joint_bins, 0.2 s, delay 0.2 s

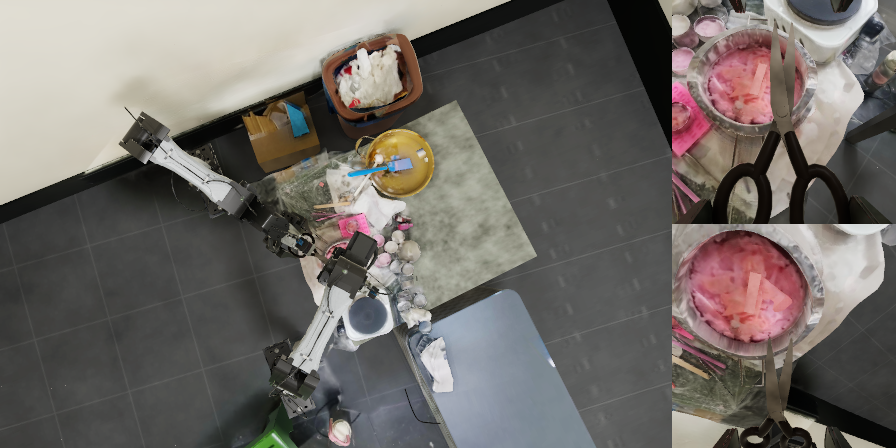R joints 40 107 100 -84 -12 94, 240 -63 171, -15 15 -98, -81 -59 3, 47. L joints -57 69 40 -17 1 -2, 183 28 133, 37 -59 -71, -83 -56 3, 73. Camera 253 -49 1489, 3 7 -100, 92 -38 0

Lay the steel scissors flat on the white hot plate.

128 128 127 128 128 128 128 128 128 128 127 128 128 91
